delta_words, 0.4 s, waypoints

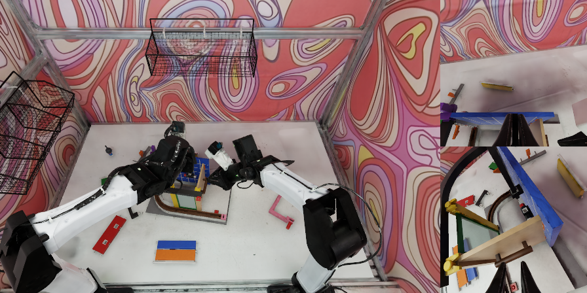R -30 722 453, -75 63 18, 49 35 80, 14. L -115 617 495, 13 49 86, 99 1 -16, 6. Camera 872, 0 77 64, 100 0 0

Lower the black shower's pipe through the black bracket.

R right 0 open 1 L right 1 down 6 near 1 tipaway 0 close 6
